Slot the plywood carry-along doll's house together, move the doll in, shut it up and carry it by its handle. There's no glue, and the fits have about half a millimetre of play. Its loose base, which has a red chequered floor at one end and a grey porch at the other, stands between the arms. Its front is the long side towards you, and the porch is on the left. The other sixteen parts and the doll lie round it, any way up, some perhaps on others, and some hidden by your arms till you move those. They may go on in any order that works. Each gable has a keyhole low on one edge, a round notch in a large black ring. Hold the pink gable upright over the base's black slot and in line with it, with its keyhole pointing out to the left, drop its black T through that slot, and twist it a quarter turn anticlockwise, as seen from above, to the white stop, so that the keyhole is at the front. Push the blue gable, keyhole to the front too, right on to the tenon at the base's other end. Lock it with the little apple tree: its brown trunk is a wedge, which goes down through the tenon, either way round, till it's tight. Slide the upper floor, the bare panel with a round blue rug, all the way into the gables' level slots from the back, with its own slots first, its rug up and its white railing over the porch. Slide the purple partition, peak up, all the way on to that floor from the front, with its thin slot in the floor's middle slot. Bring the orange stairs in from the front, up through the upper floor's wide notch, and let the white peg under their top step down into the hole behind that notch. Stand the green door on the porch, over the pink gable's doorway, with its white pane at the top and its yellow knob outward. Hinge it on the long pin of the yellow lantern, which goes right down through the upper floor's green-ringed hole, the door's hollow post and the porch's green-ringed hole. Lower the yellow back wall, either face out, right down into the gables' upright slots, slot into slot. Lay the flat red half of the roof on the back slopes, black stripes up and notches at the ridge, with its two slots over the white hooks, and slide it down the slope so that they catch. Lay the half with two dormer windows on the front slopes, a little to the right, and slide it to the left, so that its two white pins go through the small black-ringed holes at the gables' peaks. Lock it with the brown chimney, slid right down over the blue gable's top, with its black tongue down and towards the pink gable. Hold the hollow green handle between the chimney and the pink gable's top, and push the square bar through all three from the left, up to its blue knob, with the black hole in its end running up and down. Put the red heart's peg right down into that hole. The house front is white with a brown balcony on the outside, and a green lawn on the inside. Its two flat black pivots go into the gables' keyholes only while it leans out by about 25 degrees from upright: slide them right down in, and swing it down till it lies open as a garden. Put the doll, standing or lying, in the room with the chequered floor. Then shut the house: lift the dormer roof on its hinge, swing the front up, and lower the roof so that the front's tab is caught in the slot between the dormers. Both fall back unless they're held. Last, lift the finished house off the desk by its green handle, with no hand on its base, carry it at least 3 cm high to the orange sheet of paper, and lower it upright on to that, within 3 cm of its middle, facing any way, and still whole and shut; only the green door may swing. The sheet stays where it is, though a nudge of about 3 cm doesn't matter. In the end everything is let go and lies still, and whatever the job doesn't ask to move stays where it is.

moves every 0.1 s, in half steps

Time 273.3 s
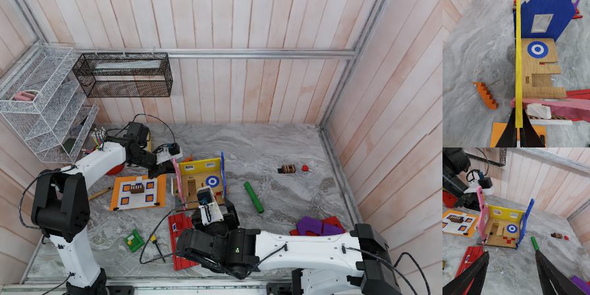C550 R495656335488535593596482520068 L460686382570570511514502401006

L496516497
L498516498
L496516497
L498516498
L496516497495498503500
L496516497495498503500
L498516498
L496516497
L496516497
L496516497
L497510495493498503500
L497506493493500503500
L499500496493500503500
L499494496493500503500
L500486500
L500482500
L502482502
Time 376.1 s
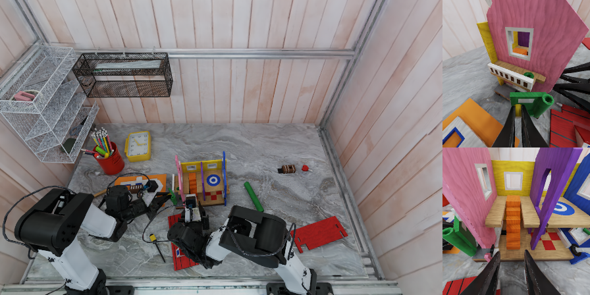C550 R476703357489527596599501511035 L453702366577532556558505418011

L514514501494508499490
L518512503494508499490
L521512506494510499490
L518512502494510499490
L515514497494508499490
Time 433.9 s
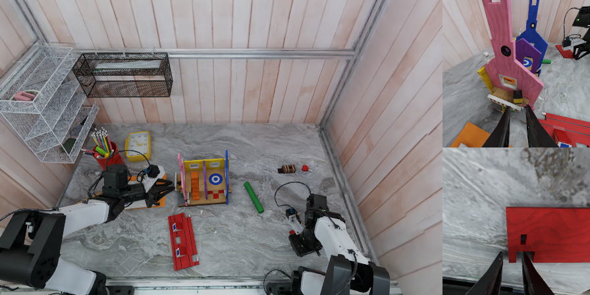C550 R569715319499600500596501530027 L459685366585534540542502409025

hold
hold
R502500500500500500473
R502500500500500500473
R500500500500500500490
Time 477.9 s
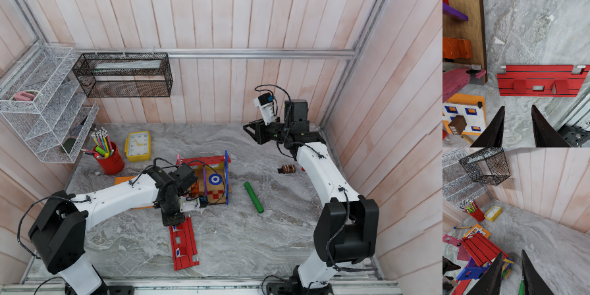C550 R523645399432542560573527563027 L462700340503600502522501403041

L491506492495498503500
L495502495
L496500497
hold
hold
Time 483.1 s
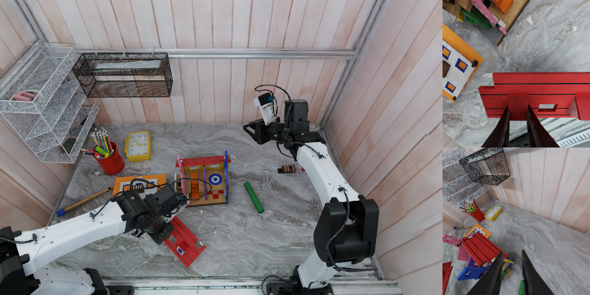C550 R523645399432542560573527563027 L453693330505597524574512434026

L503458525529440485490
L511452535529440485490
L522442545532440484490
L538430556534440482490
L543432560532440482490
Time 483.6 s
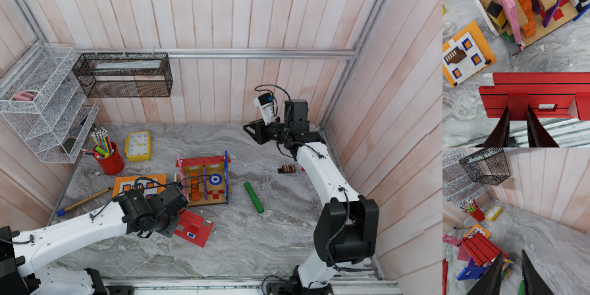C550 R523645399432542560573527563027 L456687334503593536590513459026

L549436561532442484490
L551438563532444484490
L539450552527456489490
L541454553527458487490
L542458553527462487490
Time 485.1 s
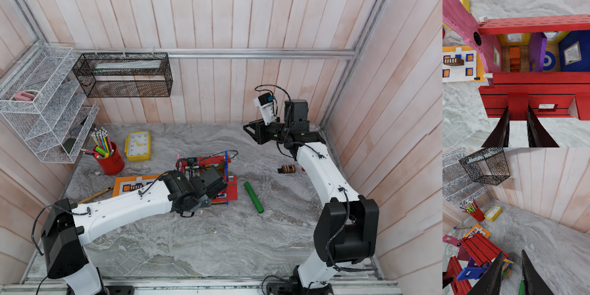C550 R523645399432542560573527563027 L478678353496584554600501505026

L500486539515494499490
L501486537513494498490
L502482533513496498490
L503480527513496498490
L504476523513496498490
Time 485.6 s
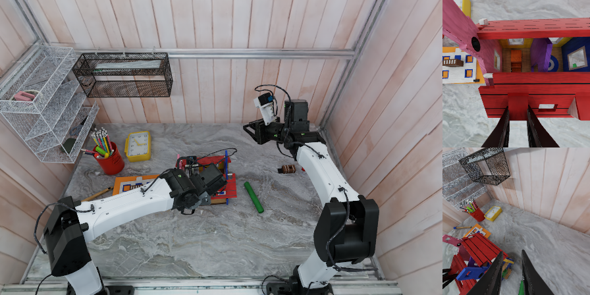C550 R523645399432542560573527563027 L478679355495584555600501507026

L504476521513496498490
L504478521513496498490
L502480521512496500490
L500482518512498500490
L499486514508498500490
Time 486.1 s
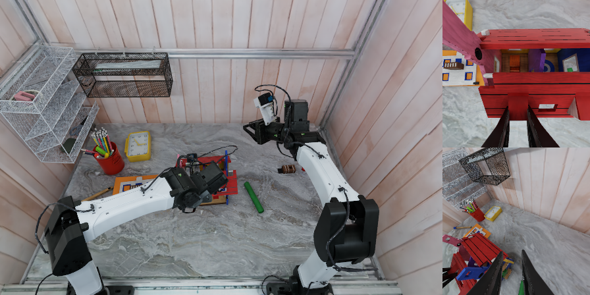C550 R523645399432542560573527563027 L478677357496582558600500507026

L498492508
L499496504
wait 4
L502502500
hold
L501502504
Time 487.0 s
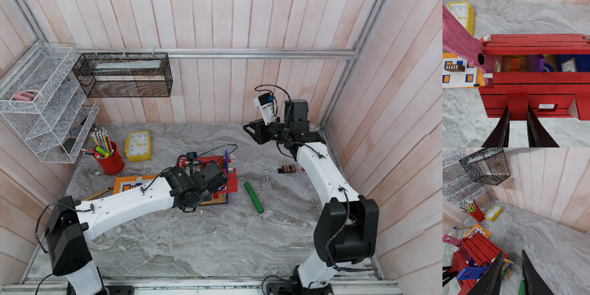C550 R523645399432542560573527563027 L478677358495580559600500508026

L499500506
L498498508
L500496508
L500496508
L500498508
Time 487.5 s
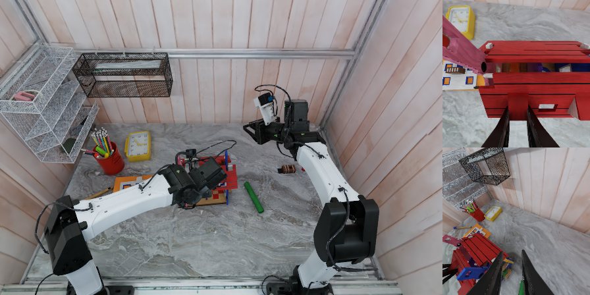C550 R523645399432542560573527563027 L478674360496580560600499508026

L499504504
L498508500
L499510496495502503490
L499510496
L499512496
L499512496
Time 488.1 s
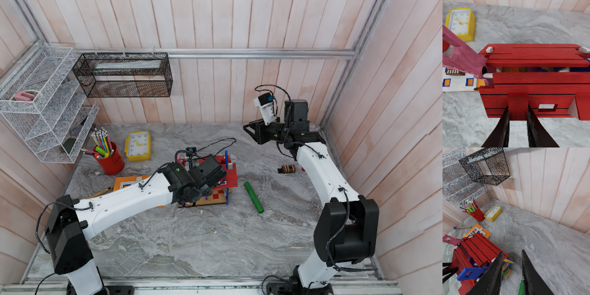C550 R523645399432542560573527563027 L478674361496579561600499508026

L499510496
L499508496
L499506496
L501504496
L501504496
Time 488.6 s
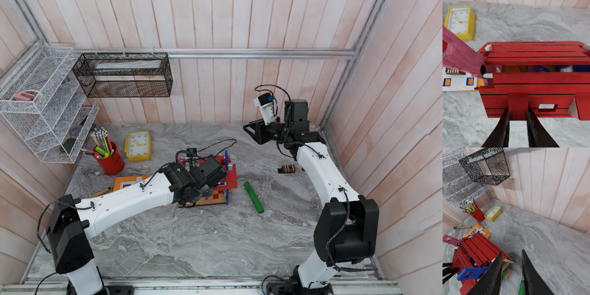C550 R523645399432542560573527563027 L478675361495580560600500508026

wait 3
L500502502
hold
L499500506
L498500508
L500498510
L500496510
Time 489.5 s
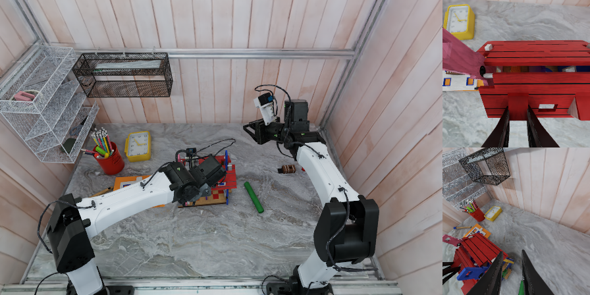C550 R523645399432542560573527563027 L478676361495581559600501508026

L502494509
L503494507
L503494507
L503494507
L503494507
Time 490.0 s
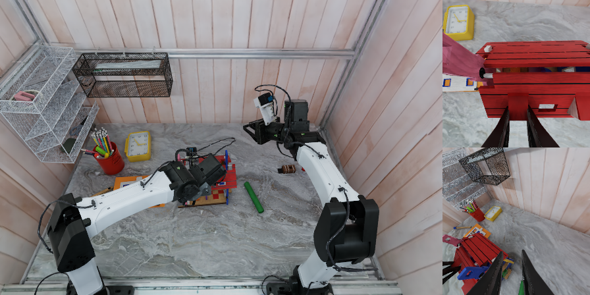C550 R523645399432542560573527563027 L478676362495581558600501508026

L501496504
L502496502
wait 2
L502496502
L503496505500498498490
L502496502
hold
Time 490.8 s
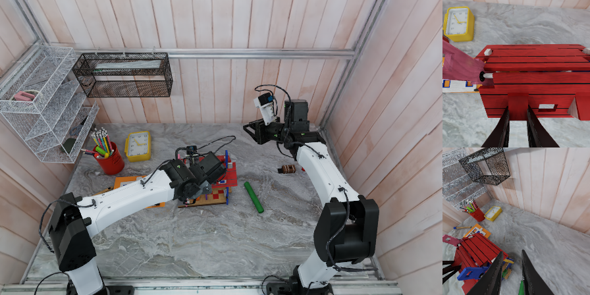C550 R523645399432542560573527563027 L478675363495581559600500508026

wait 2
L498500498
L496500497
L492500498
L488500498
L486502497
L483502495
L481502494
L475502491
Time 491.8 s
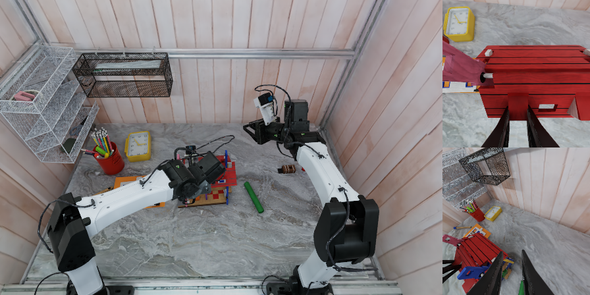C550 R523645399432542560573527563027 L478675363496580559600499508026

L477502493
L479502492
L483500495
L483500495
L483500495
L483500495
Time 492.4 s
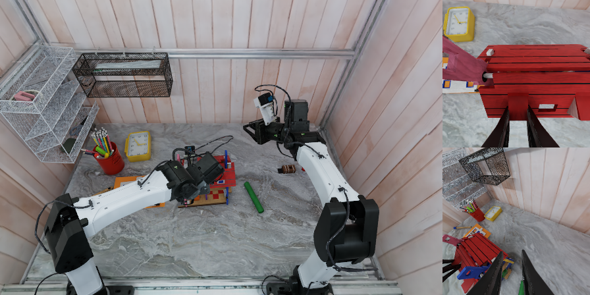C550 R523645399432542560573527562027 L477675363496581559600499508026

L485500495
L488500498
L494500499
L498500498
hold
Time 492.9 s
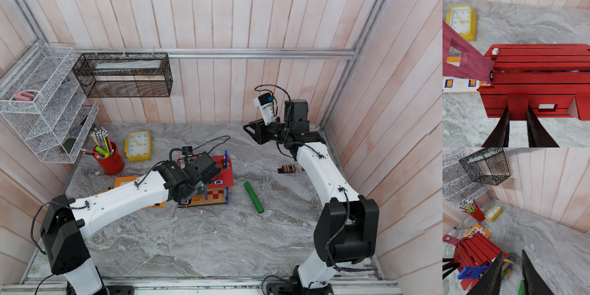C550 R523645399432542560573527562027 L475675362496581559600499508026

hold
L500500498500500500514
L500500498500500500510
L500500498500500500506
hold
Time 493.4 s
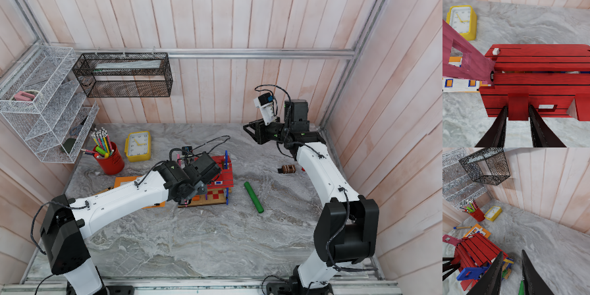C550 R523645399432542560573527562027 L475675362496581559600499508035

hold
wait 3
R512508492498494491500 L499488485500500502500
R522516482495488483500 L498476471499498504500
R537534487496480471518 L500466469
R544548494497474463518 L507456475502500500500
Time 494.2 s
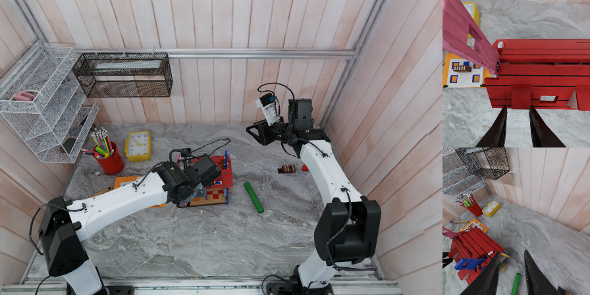C550 R527646398434548558573521565039 L474674359494582557600501509035

R547572501494466458510 L508462489
R545594501489462455500 L506470499507500497500
R545600497486458456500 L505480503507500497500
R545598490488456459500 L507484505
R549594487487454461500 L509486504
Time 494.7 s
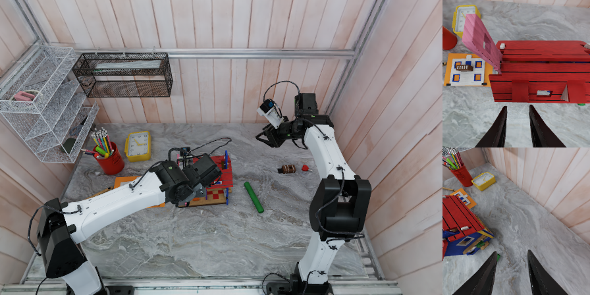C550 R536658402438564546564506577044 L474671358494582557600501509035

R552590484487454463500 L509488504
R556588483487454463500 L509488504
R557588479487454463500 L507490505
R560586477485454462500 L505492505
R560584475485454462500 L503496505
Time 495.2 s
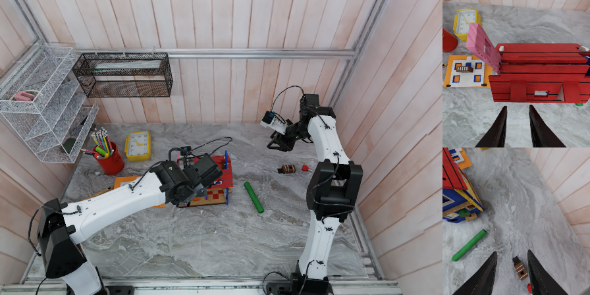C550 R548672404447580528540495591044 L475670358495581559600500509035

R562582474483454464500 L504498503
R563580472481454464500
R563578470479456463500
R563576468477456463500
R562576465476456465500
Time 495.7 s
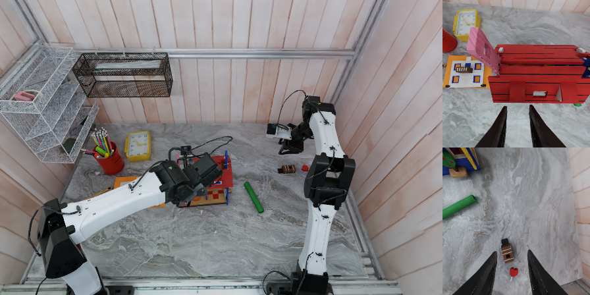C550 R560683406462591515515490598044 L475669358495580560600499509035

R558570467478460469500
R544560464478468477500
R533554468479474484500
R524550472482480488500
R519548475484484491500
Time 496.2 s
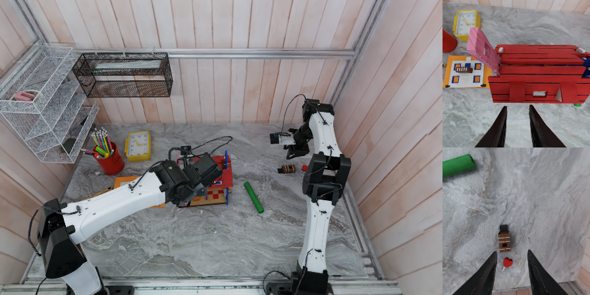C550 R567690406472596507498492600044 L475669358495580560600499509035

R517548475483488493500
R513544476482490497500
R509548473480494498500
R503550472480496500500
R502544472481498502500
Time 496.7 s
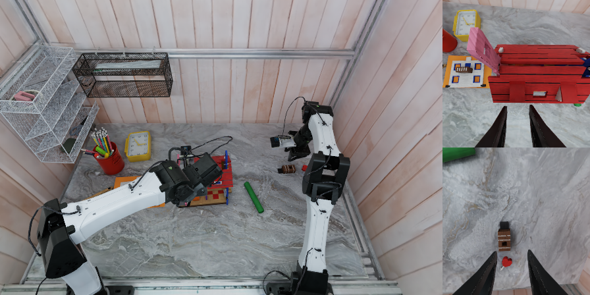C550 R568694406476597505493493600044 L475669358495580560600499509035

R500544469481498502500
R500542471481498502500
R499534473483498503500
R499528475485498501500
R499528473483498503500
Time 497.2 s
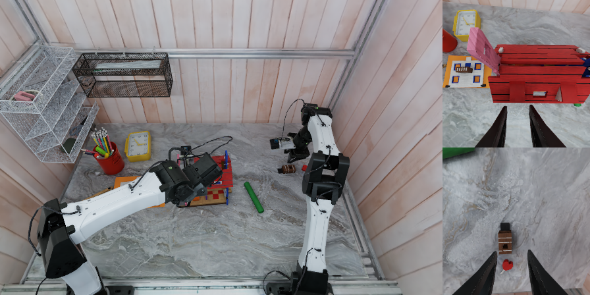C550 R568696405476597504493494600044 L475669358495580560600499509035

R499528473483498503500
R499524473484498501500
R499524473484498501500
R499522473485500501500
R498518477487500502500
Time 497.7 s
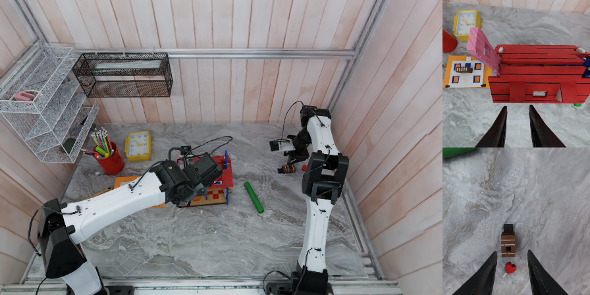C550 R568699403475597500492498600044 L475669358495580560600499509035

R499510484491500502500
R502502492
hold
hold
R499496504
